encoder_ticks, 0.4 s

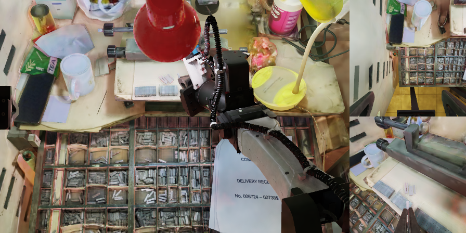R joints 13 88 55 1 -21 -11, 419 -73 182, 69 52 -50, 59 -81 -2, 2. L joints 12 77 98 -85 5 11, 273 271 310, 45 0 -89, 0 -100 0, 94. Camera -36 -48 824, 49 -1 -87, -1 -100 0
2194,3049,2672,2057,1810,1922,2,2184,2927,3165,1086,2107,2169,94

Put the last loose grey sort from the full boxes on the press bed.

2173,3190,2756,2186,1745,1865,0,2184,2927,3165,1086,2107,2169,94
